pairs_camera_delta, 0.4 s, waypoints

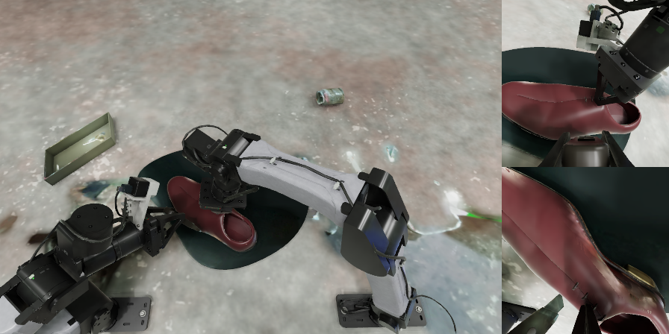R -79 104 663, -23 55 80, 97 12 20, 0. L -166 105 589, 62 -27 73, 78 28 -56, 31. Camera 724, 2 -48 -88

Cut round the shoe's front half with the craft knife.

R: position x=+2 y=+7 z=+10 rotation rx=+0.3 ry=+0.2 rz=-0.5 | L: position x=-5 y=+9 z=+17 rotation rx=-1.9 ry=-1.6 rz=+0.3 grip=-31
